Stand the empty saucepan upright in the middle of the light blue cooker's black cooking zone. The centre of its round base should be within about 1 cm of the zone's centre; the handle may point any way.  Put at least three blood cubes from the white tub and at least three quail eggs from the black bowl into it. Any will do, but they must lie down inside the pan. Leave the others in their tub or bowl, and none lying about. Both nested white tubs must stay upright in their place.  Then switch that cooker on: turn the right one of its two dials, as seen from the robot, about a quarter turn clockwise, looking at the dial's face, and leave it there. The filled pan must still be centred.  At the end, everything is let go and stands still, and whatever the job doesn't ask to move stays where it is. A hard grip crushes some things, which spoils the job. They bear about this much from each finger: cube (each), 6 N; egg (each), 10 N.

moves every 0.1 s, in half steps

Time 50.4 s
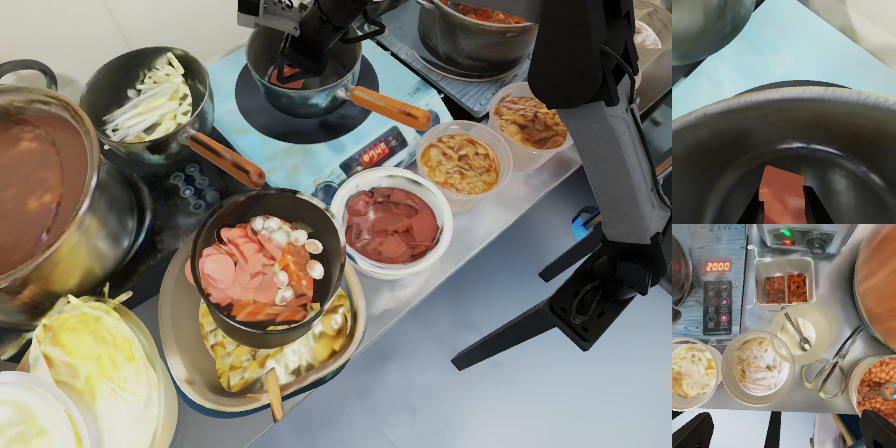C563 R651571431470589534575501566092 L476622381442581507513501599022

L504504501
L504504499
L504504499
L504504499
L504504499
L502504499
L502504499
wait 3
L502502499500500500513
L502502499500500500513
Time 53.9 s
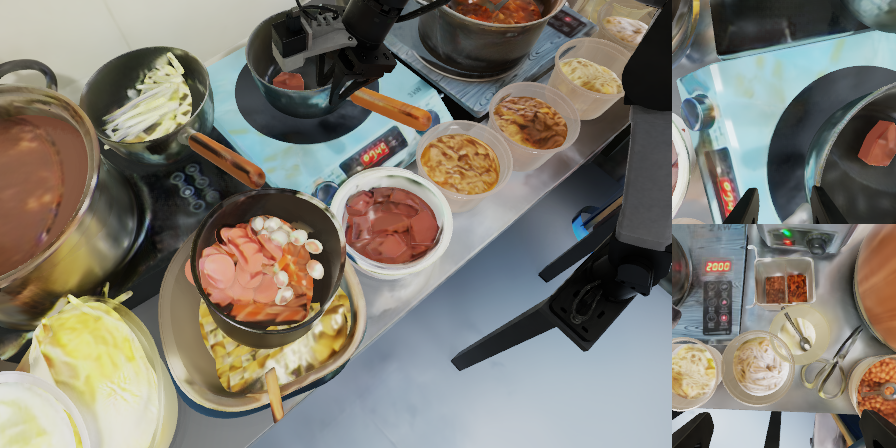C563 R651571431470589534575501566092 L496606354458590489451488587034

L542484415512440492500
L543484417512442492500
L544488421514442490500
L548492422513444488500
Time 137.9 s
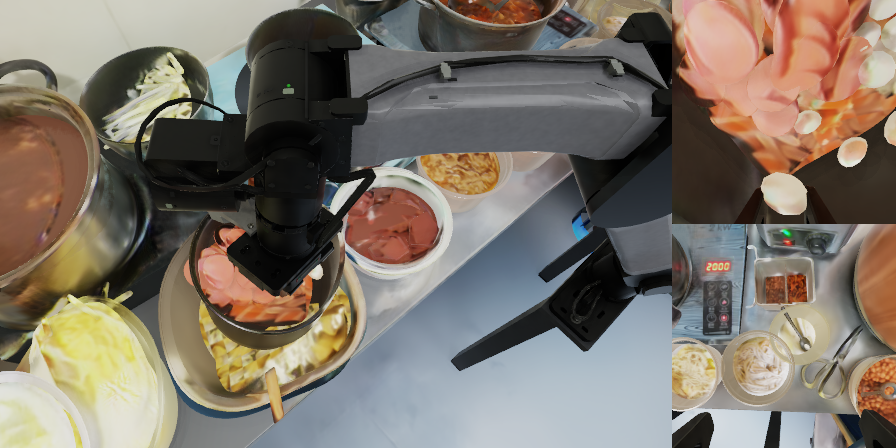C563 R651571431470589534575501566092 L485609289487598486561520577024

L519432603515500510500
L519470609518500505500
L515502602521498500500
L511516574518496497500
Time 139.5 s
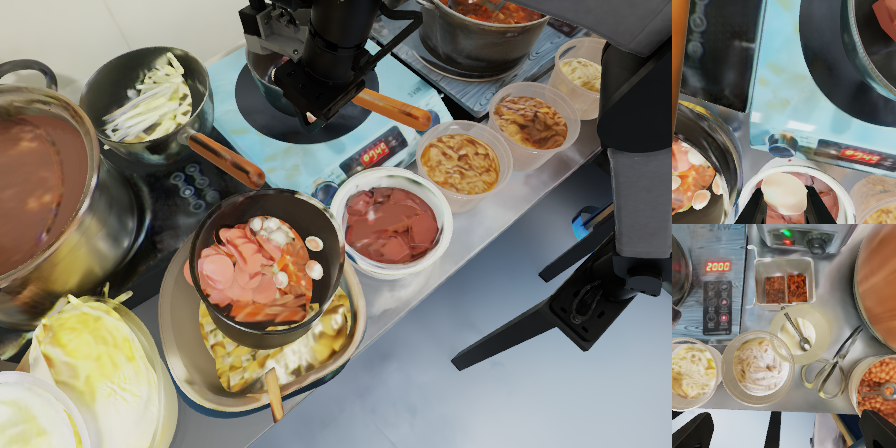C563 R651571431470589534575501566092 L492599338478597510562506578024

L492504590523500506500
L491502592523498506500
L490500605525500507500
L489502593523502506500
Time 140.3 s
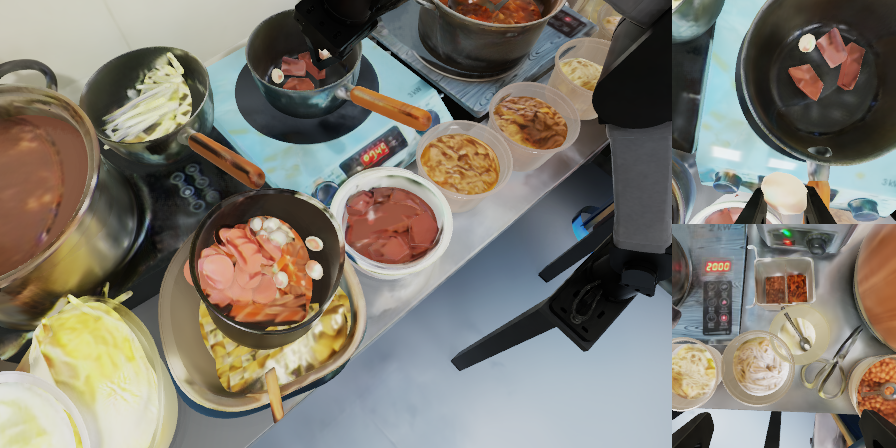C563 R651571431470589534575501566092 L495593360472593524562499578024

L482530590519502501500
L479538579516500499500
L478536575516500499500
L477532573515500500500
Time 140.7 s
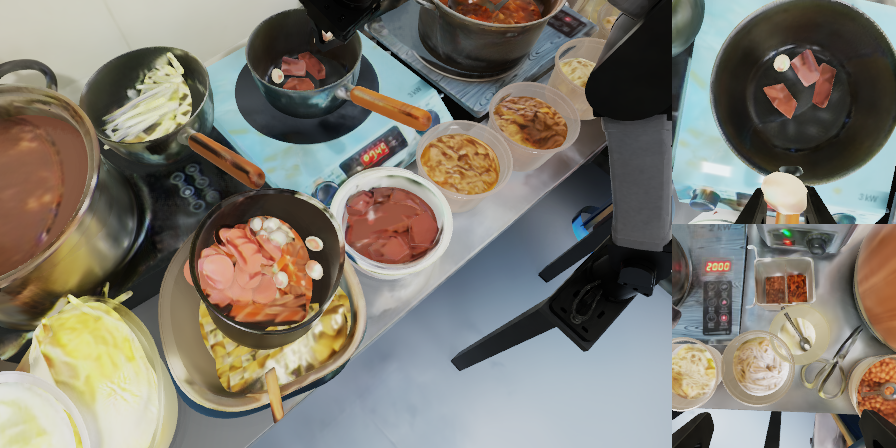C563 R651571431470589534575501566092 L496593368471592528562496578024

L478530569515502500500
L478532562513502501500
L481536556512502499500
L480536554512502499500
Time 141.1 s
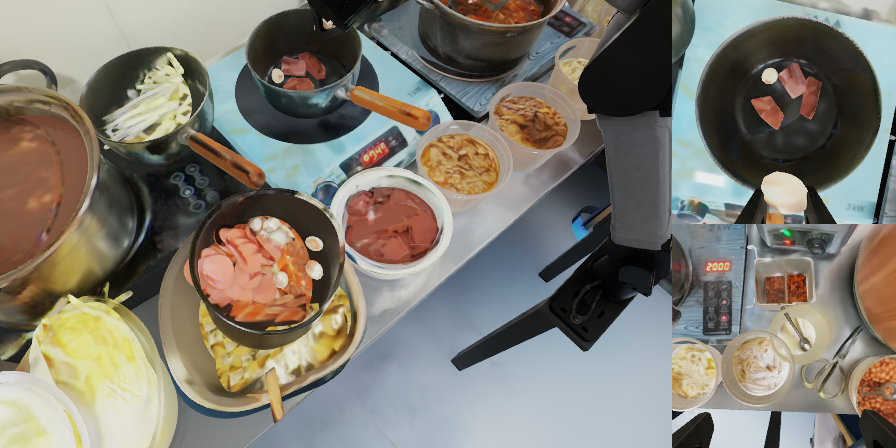C563 R651571431470589534575501566092 L496593372470590531562494579024

L480536554512504499500
L481536556510504499500
L479536552510504499500
L480536547508504498500
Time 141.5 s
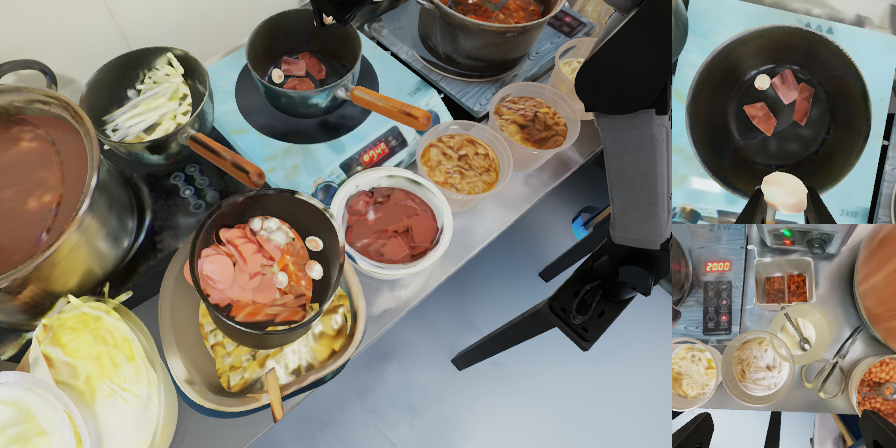C563 R651571431470589534575501566092 L496592375469590532562493578024

L481538541508504498500
L479538537508504498500
L483540534505504496500
L483540534505504496500
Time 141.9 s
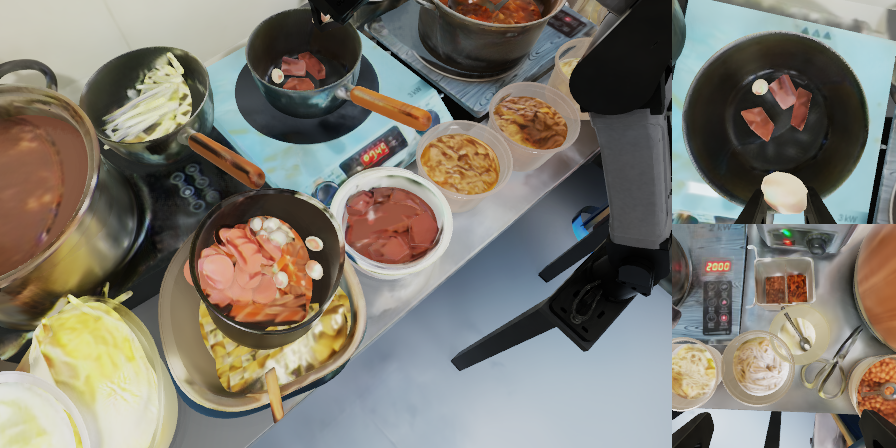C563 R651571431470589534575501566092 L495594376470589533562492578024

L485536529505502496500
L490520522
L493500512
L497498505
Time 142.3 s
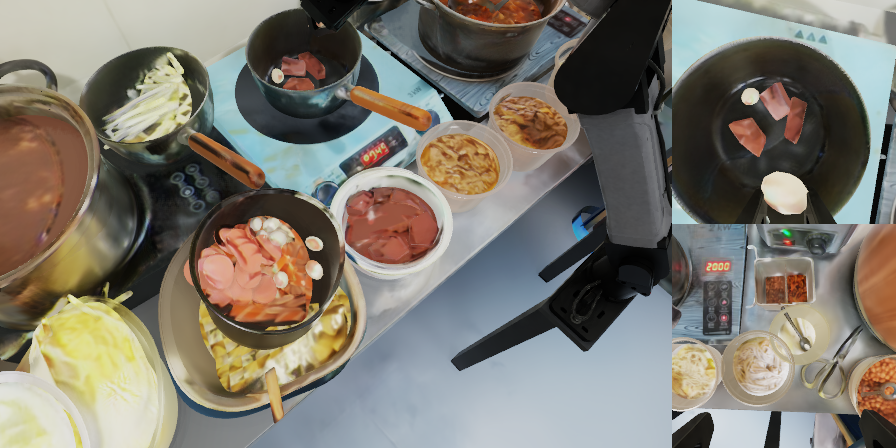C563 R651571431470589534575501566092 L493597380471589536563490577024

hold
hold
L503502497
L503502497
L503502497
L503502497
L503502497
L503502497
L503502497
L503502497
L501502498
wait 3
L501520498496500495500
L501542498493500491500
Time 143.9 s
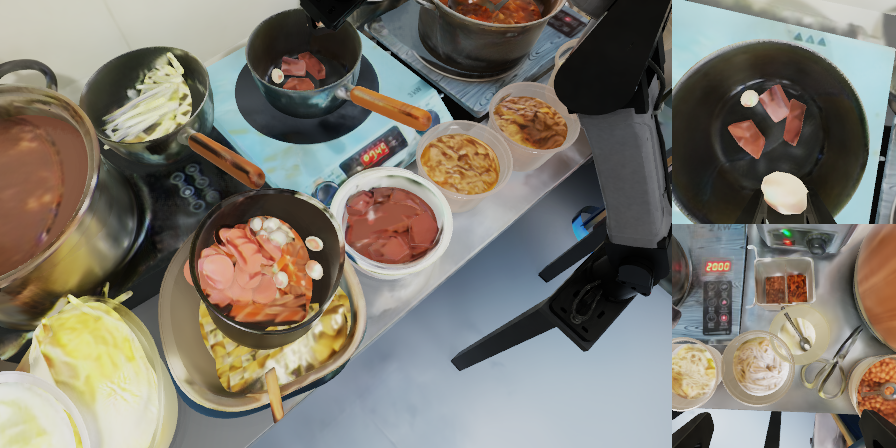C563 R651571431470589534575501566092 L493597380471589536563489577024

L502568499488500487500
L500586500485500484500
L500590500484500482500
L501564498488500487500
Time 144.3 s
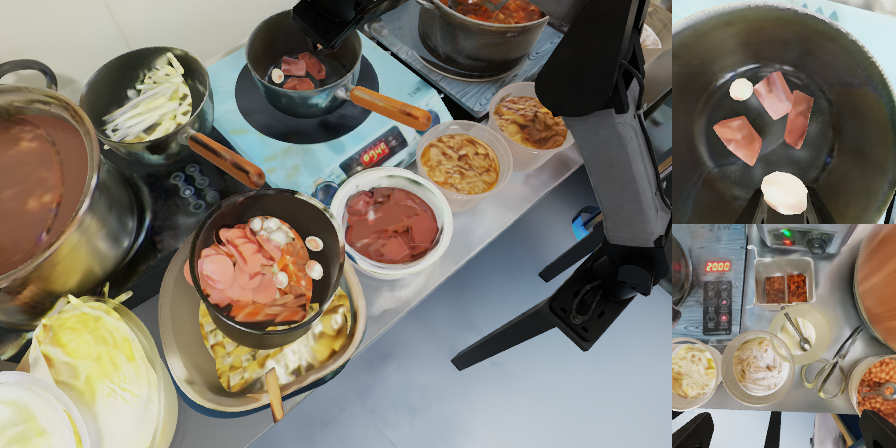C563 R651571431470589534575501566092 L493609380478593531562489578024

L501544496491500490500
L499528496494500493500
L499530498494500493500
L498532499492500494500
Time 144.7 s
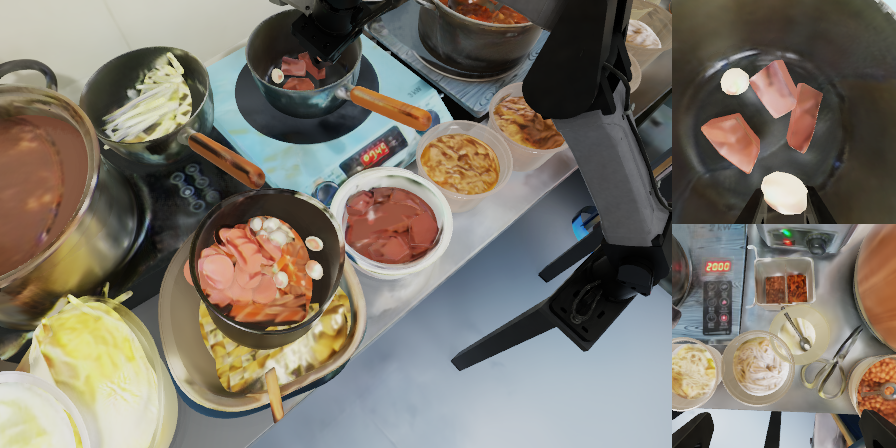C563 R651571431470589534575501566092 L494614380482594528562488578024

L499528498493500496500
L499522498495500495500
L499518498495500495500
L499522496495500495500
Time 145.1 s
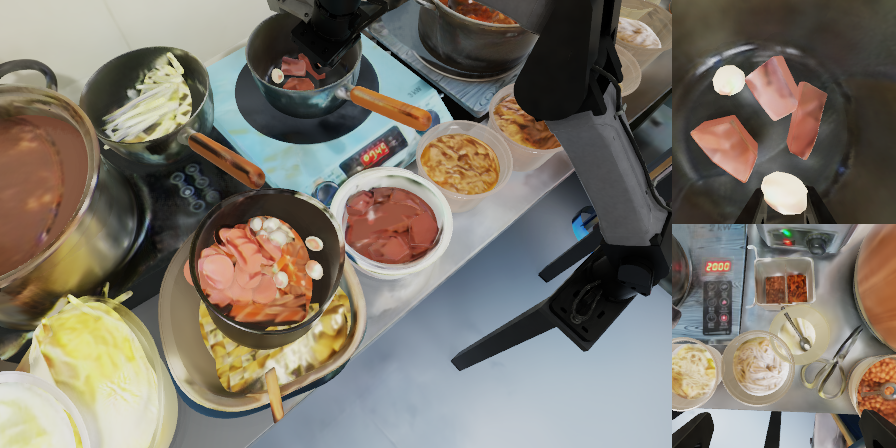C563 R651571431470589534575501566092 L494617381483595527562488578024

L499524496495500495500
L500518494495500495500
L500514494495500497500
L500512494
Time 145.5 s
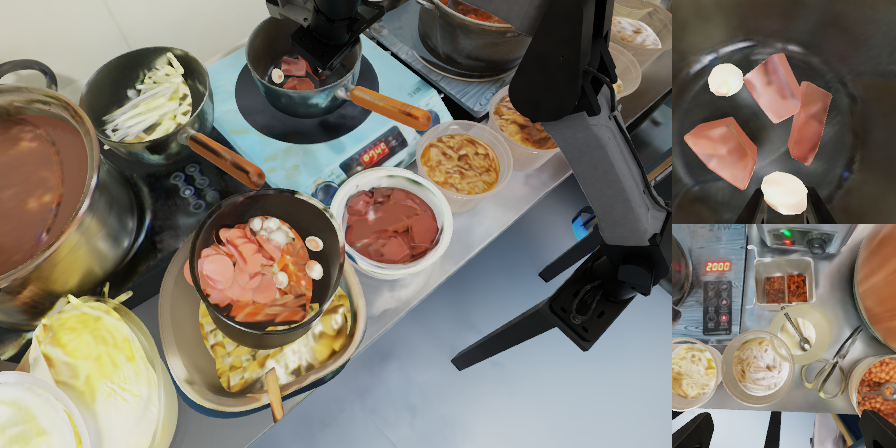C563 R651571431470589534575501566092 L494618381484595527561488578024

L500508494
L500508494
L500508494
L501508496
L499506496
L499504496
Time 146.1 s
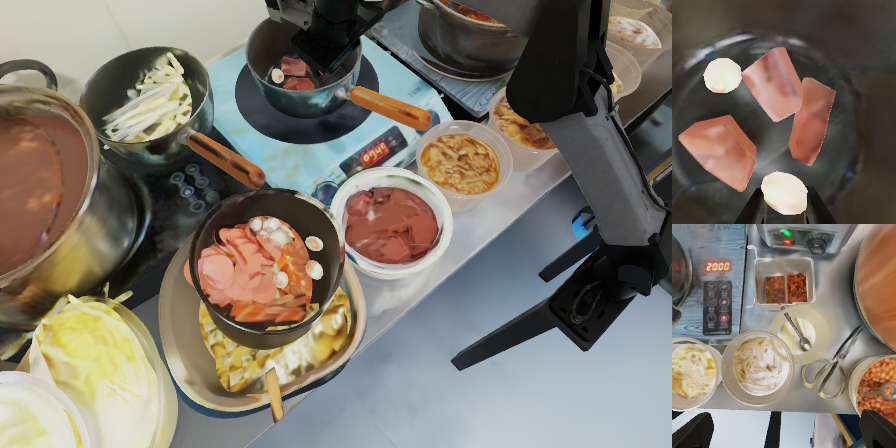C563 R651571431470589534575501566092 L494620380486596525561488578024

L498498499
L498494499
L498494499
L498494501
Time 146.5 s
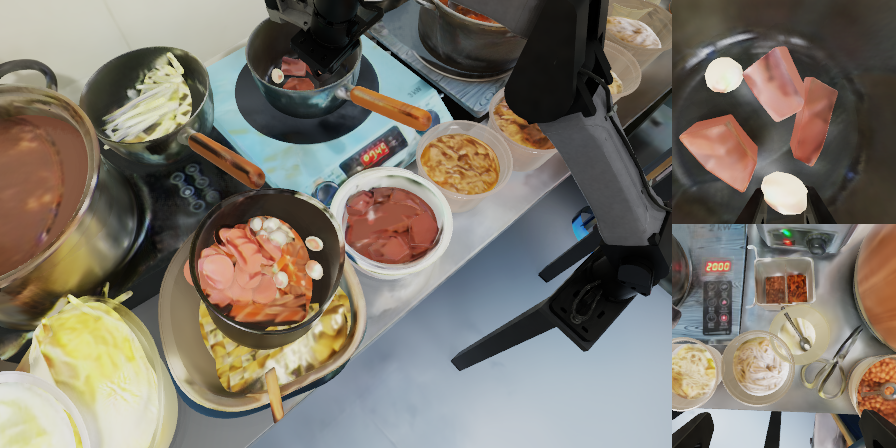C563 R651571431470589534575501566092 L494620380486596525561489578024

L498496501
hold
hold
hold
hold
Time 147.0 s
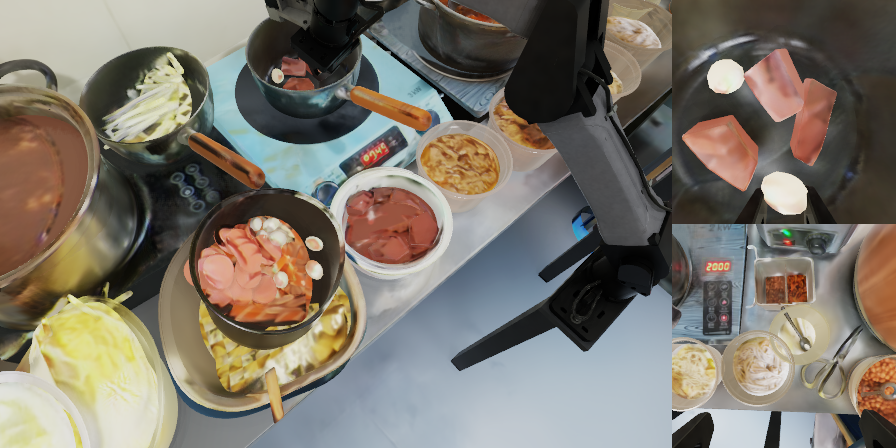C563 R651571431470589534575501566092 L494619380485596525561489578024

L500500500500500500509
L500500500500500500509
L500500500500500500506
hold
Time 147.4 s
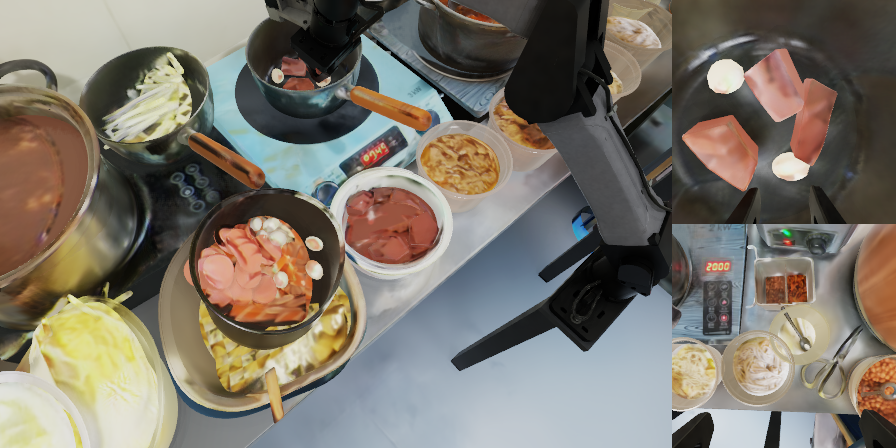C563 R651571431470589534575501566092 L494619380485596525561489578032

hold
hold
L501468498504500507500
L501434496510500514500
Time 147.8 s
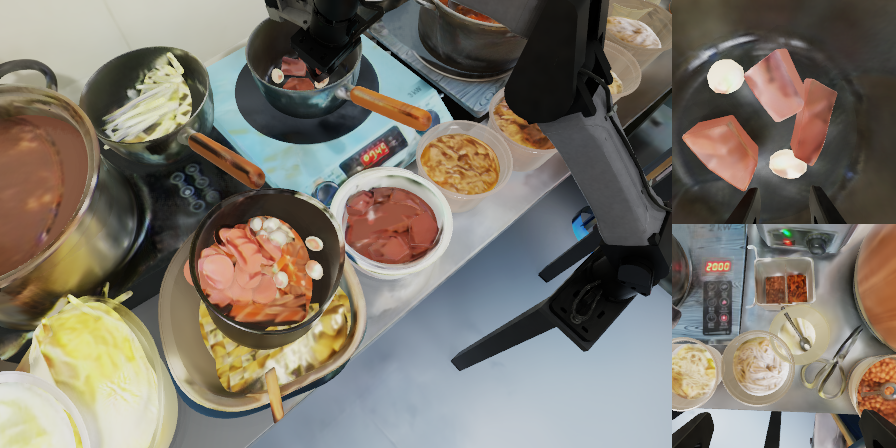C563 R651571431470589534575501566092 L494619380486596525561489578033

L501394481517500524500
L499350469527500536500
L492358479527500536500
L479380462519486530500
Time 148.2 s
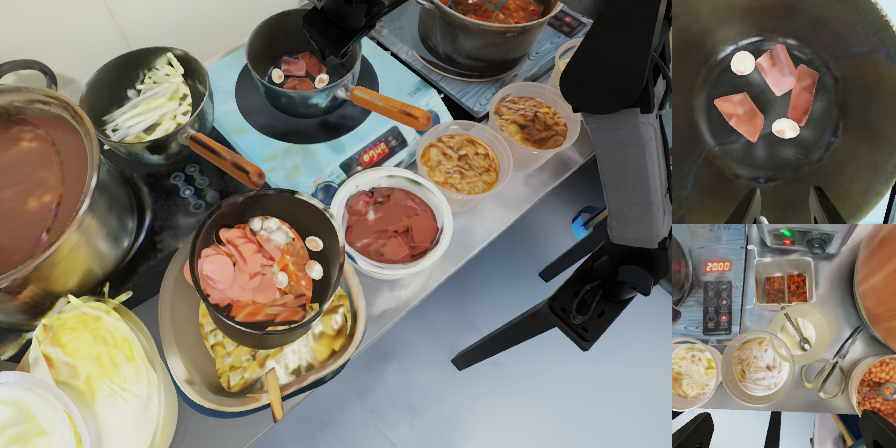C563 R651571431470589534575501566092 L497605377477592531562490578033

L473424441509472518500
L482466445502474506500
L486478429501468502500
L489476418499464502500
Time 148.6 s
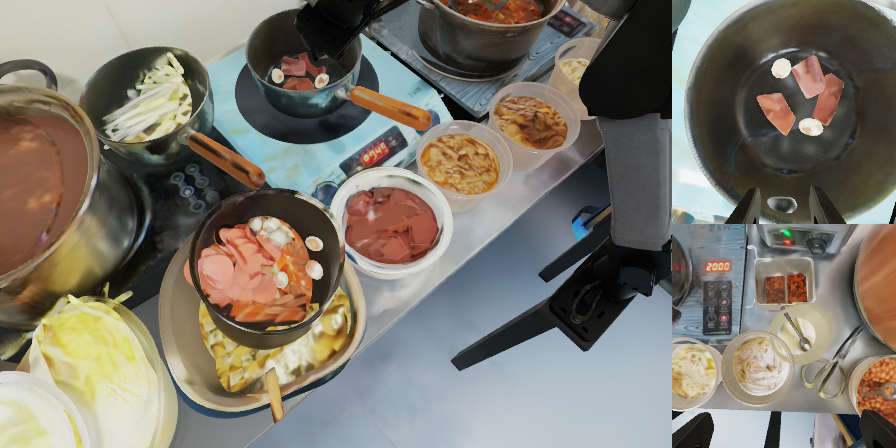C563 R651571431470589534575501566092 L494603369472592527553491584033

L495476410499464502500
L491470403500460506500
L490468401500460506500
L488468408500460508500
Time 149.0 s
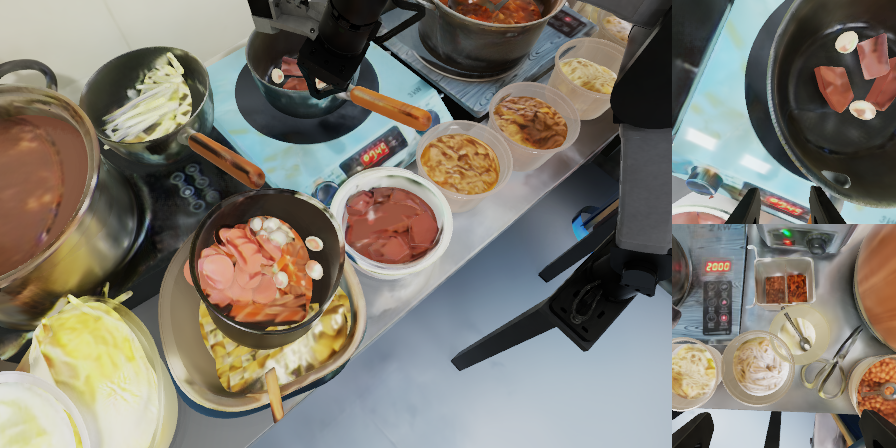C563 R651571431470589534575501566092 L493604355471594518537494593033

L484472407500460508500
L487476404498460507500
L488478408498462507500
L491478405498460507500
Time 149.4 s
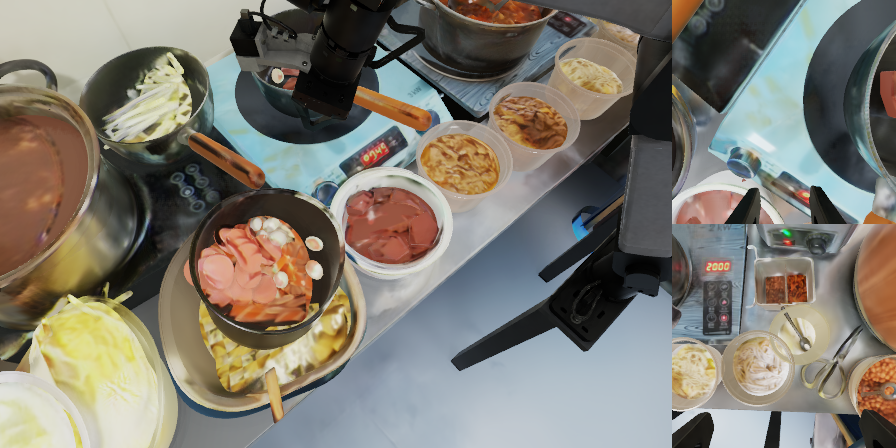C563 R651571431470589534575501566092 L491605342470595510520496598033

L495478402498460507500
L498476405496462507500
L497476403496460507500
L499478401495460505500
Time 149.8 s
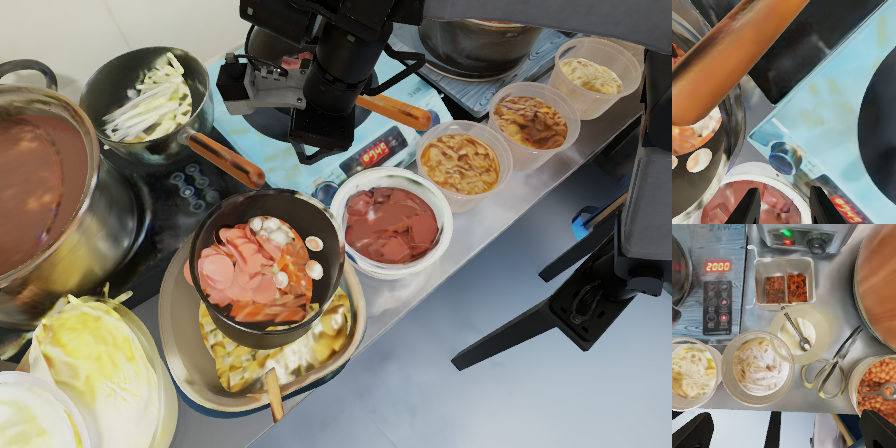C563 R651571431470589534575501566092 L489605328470595502503499600033

L502482404495460504500
L504484399494460502500
L506486398492460500500
L508488404494462500500
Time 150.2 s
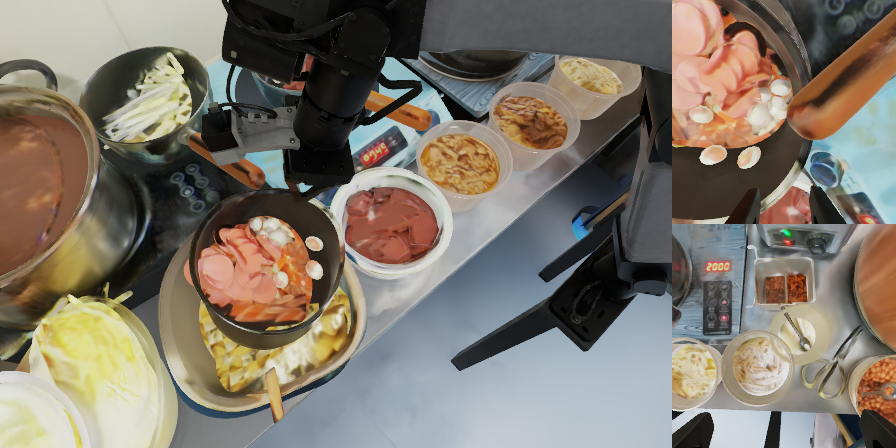C563 R651571431470589534575501566092 L487605314471595493485502599033

L505496403492458500500
L501504408492458500500
L500508419492462500500
L495524439494472500500
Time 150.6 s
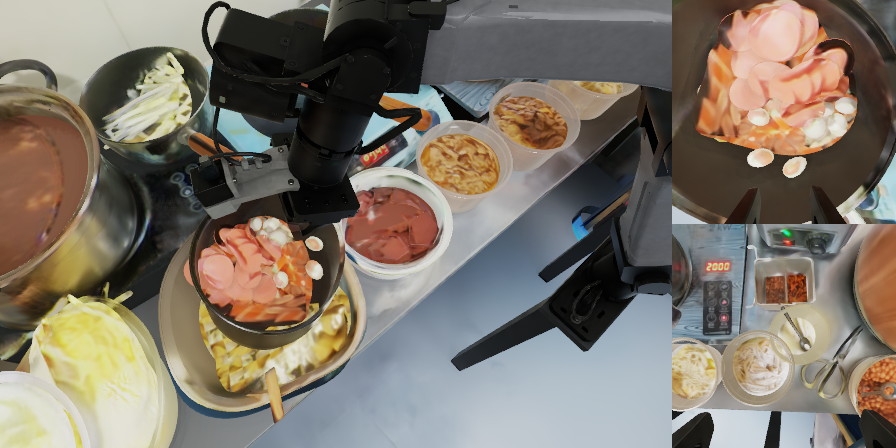C563 R651571431470589534575501566092 L487606302473595485468505595033

L493536454496482499500
L491542467498488499500
L490542472498492501500
L486540473498492501500
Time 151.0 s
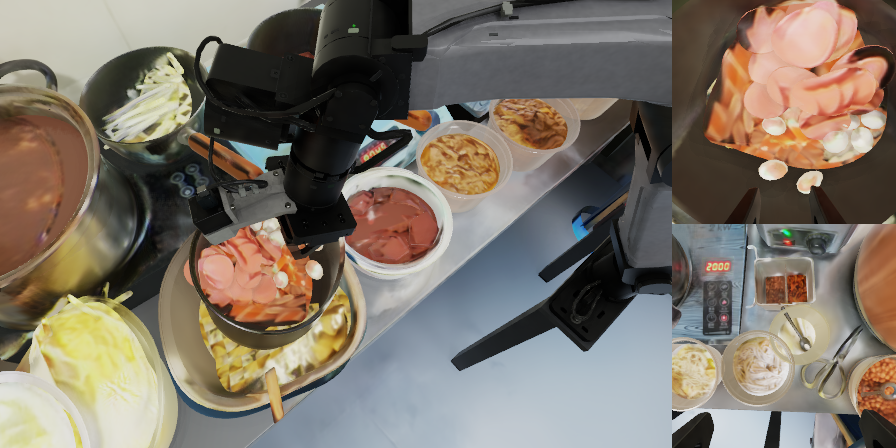C563 R651571431470589534575501566092 L486610299475595484464507593033

L487534477499494502500
L488530479499496502500
L492530479
L492530479
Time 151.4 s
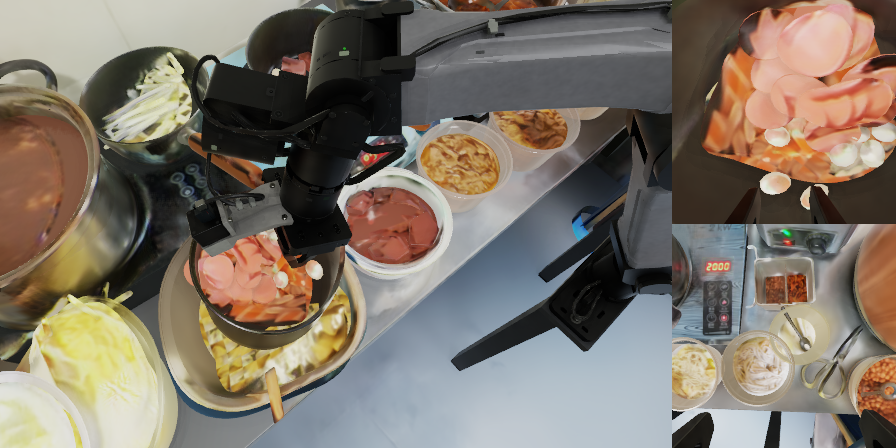C563 R651571431470589534575501566092 L485613297475595483463506593033

L492532479
L493526481
L494520485
L496516487
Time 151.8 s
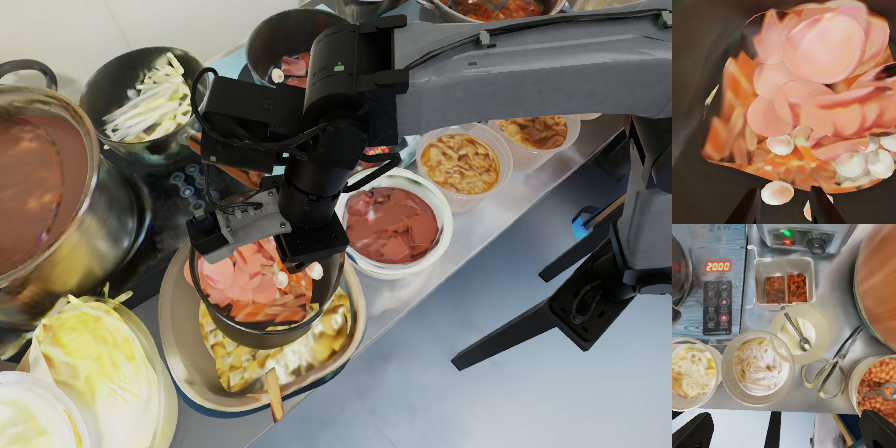C563 R651571431470589534575501566092 L485614296475595483462506592033

L497516488
L497516488
L499516488
L499514490
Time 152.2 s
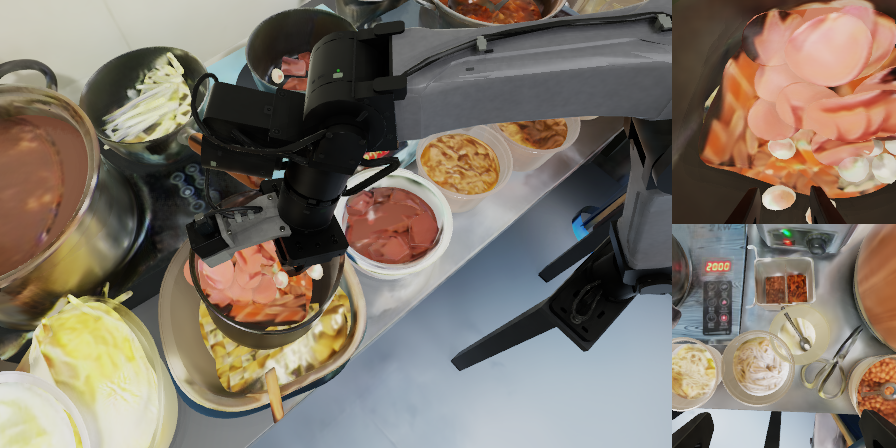C563 R651571431470589534575501566092 L485616295475595483462506592033

L498508492
L497502497
hold
hold
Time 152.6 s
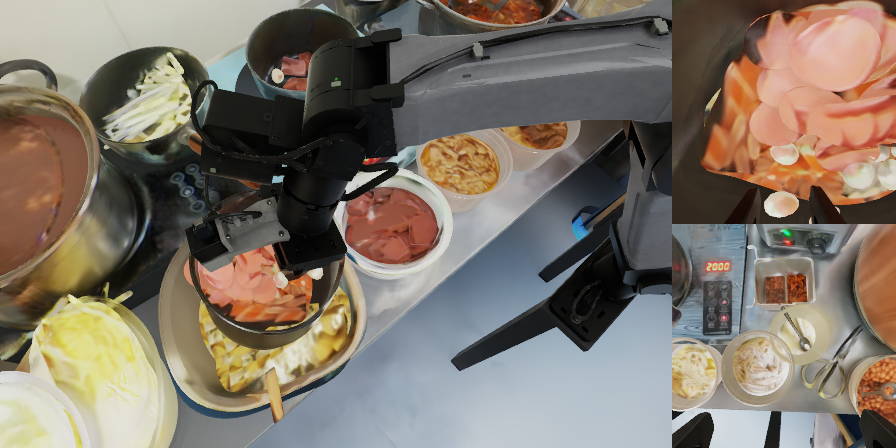C563 R651571431470589534575501566092 L484616295474595483462506592033

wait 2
L501506496
L498510494
L496514493
L496512493
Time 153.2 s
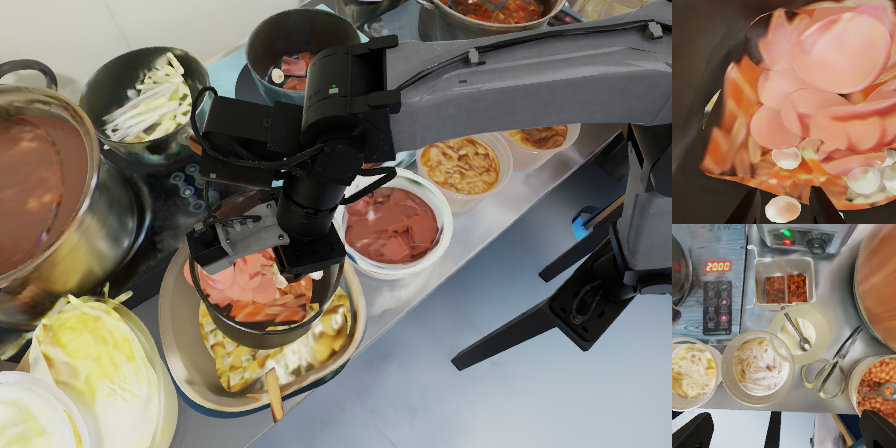C563 R651571431470589534575501566092 L484618294475595483462507592033

L494512493
L495514495
L493514496
L495516495
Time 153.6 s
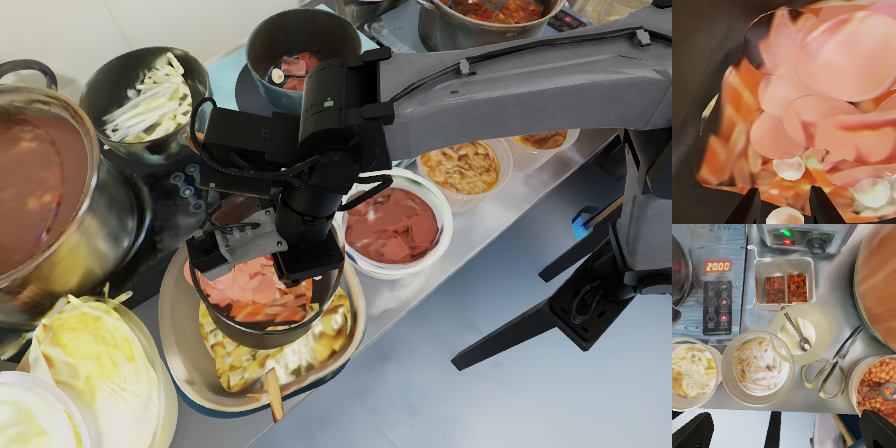C563 R651571431470589534575501566092 L483620293475595482462507592033

L493516496
L493514498
L493514498
L493516498
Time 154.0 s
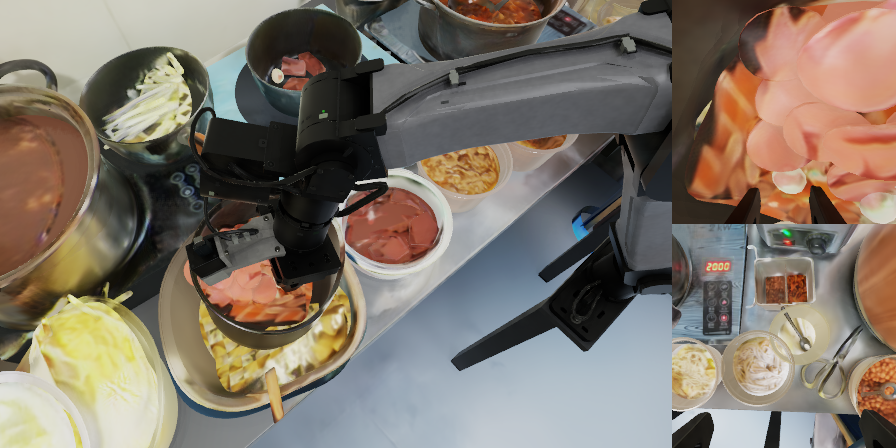C563 R651571431470589534575501566092 L483622293475595482462507592033

L495516497
L493516498
L493516496
L493514498
